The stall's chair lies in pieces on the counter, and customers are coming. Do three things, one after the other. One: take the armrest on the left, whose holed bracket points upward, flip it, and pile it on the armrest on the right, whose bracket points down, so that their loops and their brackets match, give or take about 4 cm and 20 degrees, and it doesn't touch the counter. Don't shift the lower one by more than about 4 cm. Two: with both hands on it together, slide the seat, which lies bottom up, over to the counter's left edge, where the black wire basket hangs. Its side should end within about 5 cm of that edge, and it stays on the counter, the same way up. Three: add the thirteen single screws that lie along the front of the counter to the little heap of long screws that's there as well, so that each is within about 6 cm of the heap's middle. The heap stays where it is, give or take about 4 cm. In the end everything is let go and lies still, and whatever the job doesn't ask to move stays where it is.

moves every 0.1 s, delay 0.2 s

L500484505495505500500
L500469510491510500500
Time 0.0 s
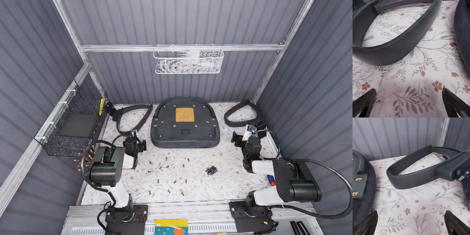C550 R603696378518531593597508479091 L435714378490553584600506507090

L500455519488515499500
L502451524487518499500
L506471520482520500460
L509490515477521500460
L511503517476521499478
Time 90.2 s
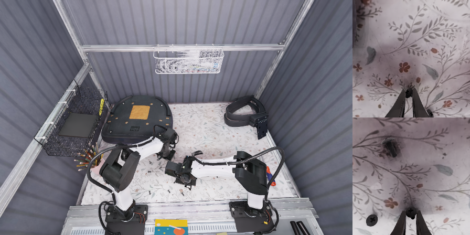C550 R516720317504599515598498482014 L487716354511598516587498451008

R504506499 L494515490496500503493
R510489503499496502490 L500497487493494501493
R516473508497491504490 L507479484491489499493
R527471515496488506490 L510479483491488499493
R534473521496486509490 L512485483493490498493
R538483520495484508490 L507497480492493499493
R536491518494482508490 L506501481492494500493
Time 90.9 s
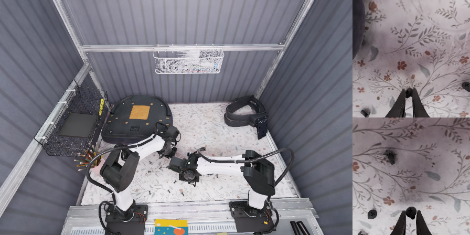C550 R520715321500599514599502487014 L490711354511598515591496458008

R531493519495480510490 L508500484494494499493
R529493519495480511490 L511499487495495498493
R528492519496479512490 L511501487495495499493
R526491520496479513490 L510501487494495499493
R527492519497479513490 L510501487494495499493
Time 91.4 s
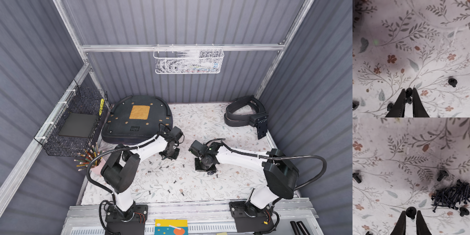C550 R539712331494600508600506499014 L493709350511599513593494464008

R527496518497478513490 L510503486493495499493
R527500516497478513490 L511505486493494500493
R521502510497480511490 L510506486493495500493
R509509502497484509490 L511508485493495500493
R498516495497487507490 L511509484493494500493
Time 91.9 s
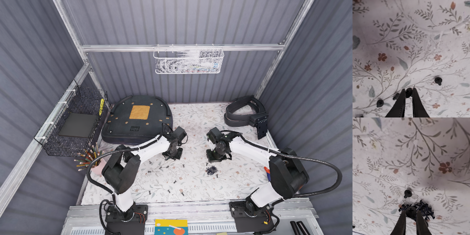C550 R554711342483599503598516513014 L498707349514598513594491468008

R493517492498490507490 L513509484492494500493
R493514495499494507490 L515508484492494500493
R492506499500496507514 L521508482492491500493
R492501501501497506510 L527508478491489499493
R492492500500497506508 L534508474490487498493
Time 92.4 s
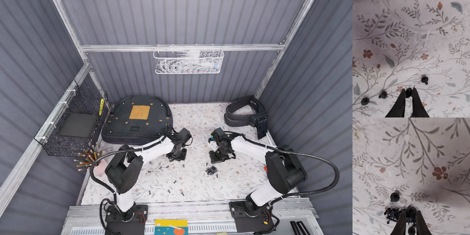C550 R557716341482598498596518523014 L504707346515598512596488474008

R493484499500498506500 L537508473489486498493
R493477499500498506500 L537508473489484498493
R493476501500498506500 L526509478490486500493
R505478498501497507510 L524509477490486500493
R519482494501497506510 L526509477490485500493
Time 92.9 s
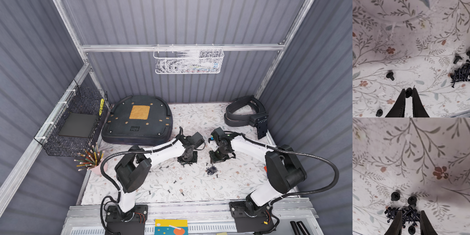C550 R556715341482598497596518523024 L519706339520598509597481486008

R530484490501496506506 L533509475489485500493
R525489488500495505500 L526509477490488500493
R525494484499493505500 L525510477490487501493
R528496484499493505500 L525510476490486501493
R534496482499493506500 L533510475490485500493
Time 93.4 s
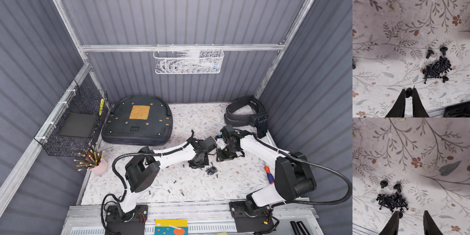C550 R566710341481598500596518523033 L533705333524597506597476501008

R525495485500494506500 L525511477490488501493
R524496485501492506500 L522515478490488502493
R526497484501491506500 L521518479490487502493
R534497483500492506500 L526521478490487502493
R522496486501492506500 L517520481491490502493
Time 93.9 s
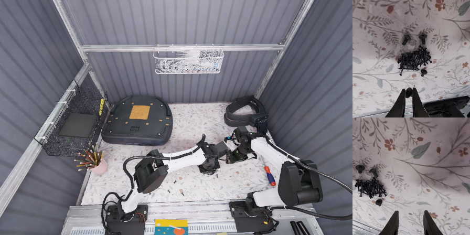C550 R580709338481598499595518525033 L546705327528596505595472516008

R520497486501491506500 L507522485493494503493
R523497484501490506500 L497523491494496504493
R533497483501492506500 L496525494495497503493
R522497486501493506500 L495526494496498504493
R506497490501492505500 L494528493496499504493
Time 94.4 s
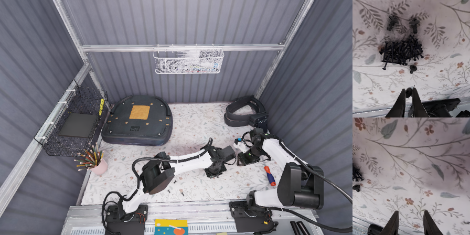C550 R595709335481598499594519527033 L553707322529596503592471525008

R494497494501492505500 L493530493496499505493
R493497496501494505500 L493527494496499505516
R493497496501496505500 L492524495496499505516
R493497497501497505500 L492509495496500505513
R493497497501498505500 L492496494496500505500
